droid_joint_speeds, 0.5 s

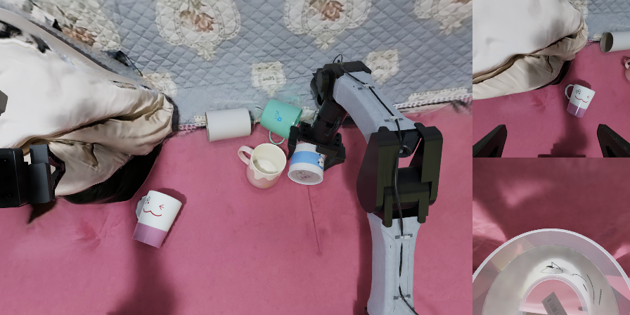R joints 3 144 120 -86 -14 19, 395 -187 33, -36 23 -91, -34 -94 -10, 91. L joints 13 79 102 -86 7 11, 278 292 355, 48 -1 -88, 0 -100 1, 92. Camera 109 12 744, 40 -3 -92, -6 -100 0

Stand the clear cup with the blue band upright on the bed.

[0.01, 0.07, 0.05, -0.03, -0.02, -0.01, 0.00, 0.00, 0.00, 0.00, 0.00, 0.00, 0.00, 0.00]
